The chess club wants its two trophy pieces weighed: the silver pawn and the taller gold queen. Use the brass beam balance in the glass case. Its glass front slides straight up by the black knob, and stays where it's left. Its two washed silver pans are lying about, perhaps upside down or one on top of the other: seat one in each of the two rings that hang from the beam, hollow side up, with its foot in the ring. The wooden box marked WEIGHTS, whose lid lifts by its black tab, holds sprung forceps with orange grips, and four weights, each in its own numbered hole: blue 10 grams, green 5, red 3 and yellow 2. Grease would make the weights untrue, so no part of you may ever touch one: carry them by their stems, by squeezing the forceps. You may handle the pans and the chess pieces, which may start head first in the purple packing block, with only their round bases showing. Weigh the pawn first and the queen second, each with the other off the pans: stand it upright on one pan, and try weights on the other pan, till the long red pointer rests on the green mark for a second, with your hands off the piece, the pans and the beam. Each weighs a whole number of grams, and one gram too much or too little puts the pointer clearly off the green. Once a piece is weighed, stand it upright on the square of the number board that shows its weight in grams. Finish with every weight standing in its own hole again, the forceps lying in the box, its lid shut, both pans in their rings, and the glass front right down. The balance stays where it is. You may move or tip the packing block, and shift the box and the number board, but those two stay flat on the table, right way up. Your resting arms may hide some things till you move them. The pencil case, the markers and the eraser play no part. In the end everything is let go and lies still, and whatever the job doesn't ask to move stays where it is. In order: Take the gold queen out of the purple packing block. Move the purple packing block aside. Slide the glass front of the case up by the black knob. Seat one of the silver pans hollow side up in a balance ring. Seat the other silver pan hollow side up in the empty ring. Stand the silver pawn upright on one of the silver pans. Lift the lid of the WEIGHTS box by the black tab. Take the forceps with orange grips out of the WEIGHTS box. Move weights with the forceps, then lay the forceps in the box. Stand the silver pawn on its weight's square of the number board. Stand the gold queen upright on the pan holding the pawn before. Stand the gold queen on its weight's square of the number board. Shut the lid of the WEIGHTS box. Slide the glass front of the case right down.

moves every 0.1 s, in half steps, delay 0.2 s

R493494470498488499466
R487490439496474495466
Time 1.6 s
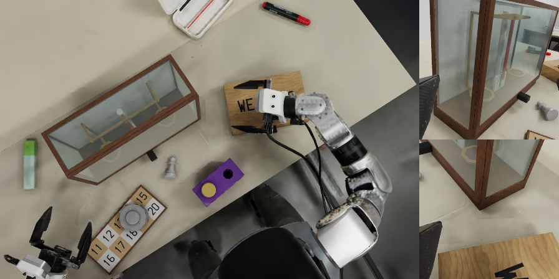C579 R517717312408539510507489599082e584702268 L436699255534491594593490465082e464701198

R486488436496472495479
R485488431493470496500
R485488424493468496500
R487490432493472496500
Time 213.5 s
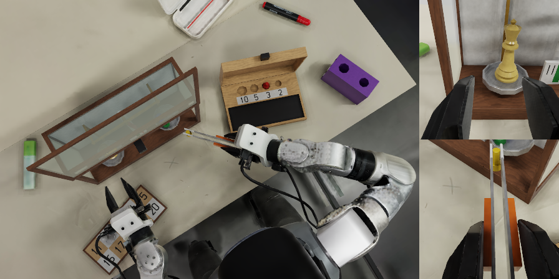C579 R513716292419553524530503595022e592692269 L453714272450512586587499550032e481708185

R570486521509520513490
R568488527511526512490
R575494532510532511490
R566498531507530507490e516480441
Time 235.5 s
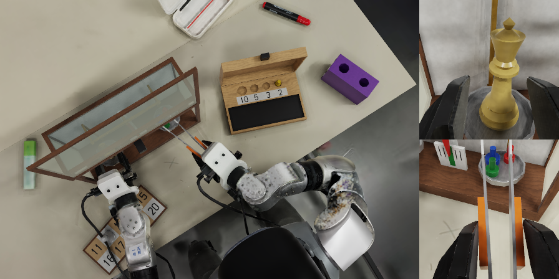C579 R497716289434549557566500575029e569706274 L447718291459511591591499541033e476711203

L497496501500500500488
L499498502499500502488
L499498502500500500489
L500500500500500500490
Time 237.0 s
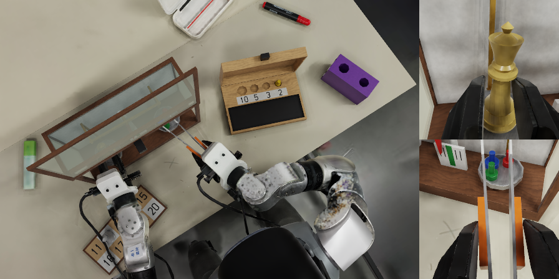C579 R497716289434549557566500575029e569706274 L447714289459511591591501541017e475711201

L530478453499504497500
L528474445494508494500
L520464439481516488500
L512450448476520482500
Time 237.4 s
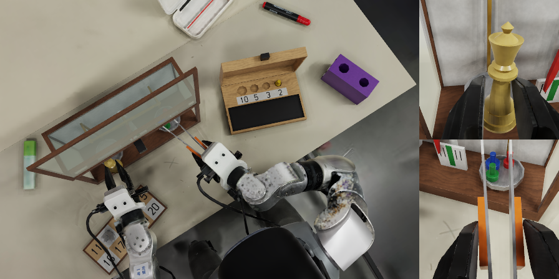C579 R497716289434549557566500575029e569706274 L452713281460513591591500540017e476708193

L507446445474526478500
L509456434475528477500
L505468451485520483500
L507482452501518491500
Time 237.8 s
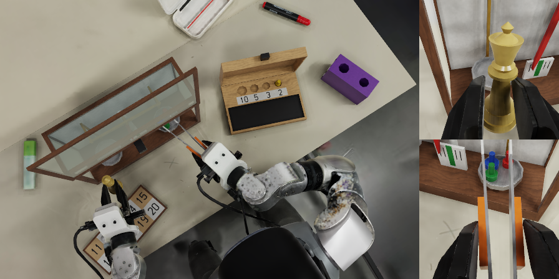C579 R497716289434549557566500575029e569706274 L453706268475533591596497527017e471697181

L512500441510518495500
L507508431511516498500
L505512437520514506500
L507528441525512509500
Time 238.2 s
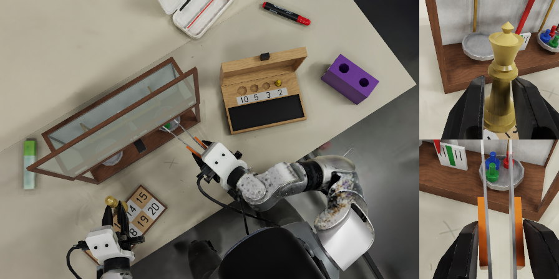C579 R497716289434549557566500575029e569706274 L456706259487534593598489518017e476692174

L509542442526510512500
L510534462513510509500
L505534470509508508500
L504536472506506506500
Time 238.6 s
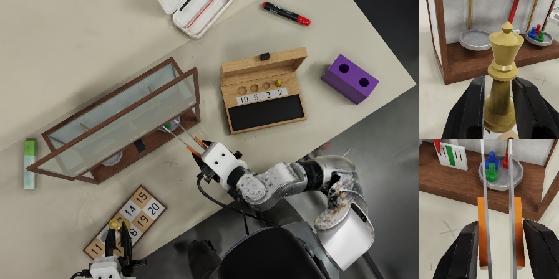C579 R497716289434549557566500575029e569706274 L458710249492518598599492509017e490697169

L501540469506504506500
L502536475504504505500
L501530479505502503500
L503526481
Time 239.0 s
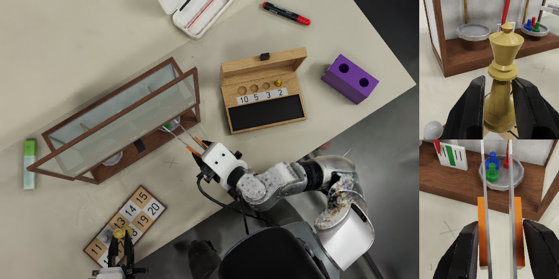C579 R497716289434549557566500575029e569706274 L458715246495513599600496505017e494700170

L502522482502502501500
L502520482
L501520484502500501500
L502520482502500501500
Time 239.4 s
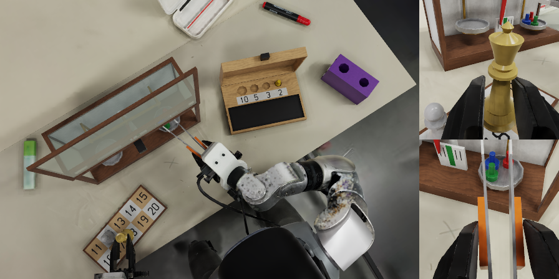C579 R497716289434549557566500575029e569706274 L458718244496511599600498504017e495702171

L501516487
L502512489
L503508492
L503506492
